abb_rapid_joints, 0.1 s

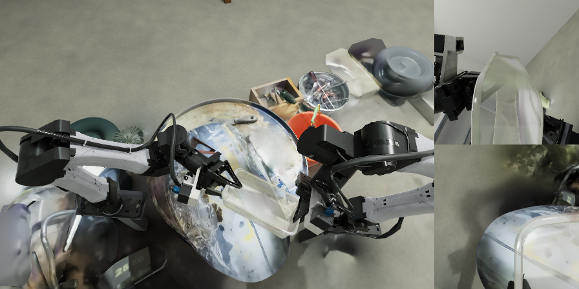R joints 81 71 81 -78 -38 -67, -63 -143 698, -56 39 -73, 45 88 13, 3. L joints -70 82 37 49 55 62, -5 3 690, -57 -82 5, -36 20 -91, 36. Camera -195 42 1253, 49 2 -87, 7 -100 2
T_ROB_R: MoveAbsJ [80.9,71.4,80.7,-77.5,-37.8,-66.8], vmax, fine, tool0;
T_ROB_R: g_MoveTo 3.1;
T_ROB_L: MoveAbsJ [-70.4,81.7,37.4,49.0,54.9,61.6], vmax, fine, tool0;
T_ROB_L: g_MoveTo 35.8;

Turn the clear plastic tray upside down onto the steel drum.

T_ROB_R: MoveAbsJ [80.8,70.8,80.0,-76.3,-38.4,-65.8], vmax, fine, tool0;
T_ROB_R: g_MoveTo 0.0;
T_ROB_L: MoveAbsJ [-69.8,82.1,37.3,50.4,55.7,58.8], vmax, fine, tool0;
T_ROB_L: g_MoveTo 29.4;
